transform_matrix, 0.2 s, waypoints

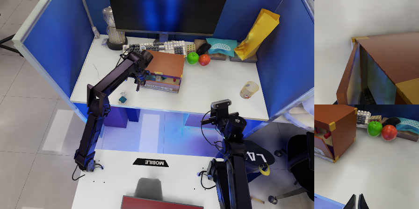R 278 -279 195, 92 21 -32, 26 -96 12, 2. L 473 84 106, 31 -1 -95, 94 -12 31, 14. Camera -118 -21 908, 48 1 -88, 6 -100 2
right matrix: 0.285 0.262 0.922 0.278 0.191 -0.958 0.213 -0.279 0.939 0.116 -0.323 0.195; gripper: 0.002
left matrix: 0.112 0.945 0.308 0.473 0.993 -0.115 -0.007 0.084 0.029 0.306 -0.951 0.106; gripper: 0.014

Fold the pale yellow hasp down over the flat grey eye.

right matrix: 0.079 0.440 0.895 0.313 0.467 -0.809 0.357 -0.234 0.881 0.390 -0.269 0.201; gripper: 0.001
left matrix: 0.116 0.944 0.309 0.470 0.993 -0.113 -0.027 0.082 0.009 0.310 -0.951 0.111; gripper: 0.015
